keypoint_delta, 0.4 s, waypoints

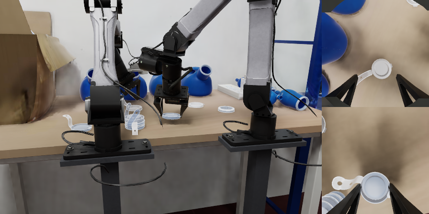R 34 241 810, 1 92 38, 99 5 -14, 60. L -120 217 992, 35 90 27, 58 2 -82, 89. Camera 276, 0 26 96, 100 0 0

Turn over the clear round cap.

R501506502524499508501491511 L505524501504496482502507492
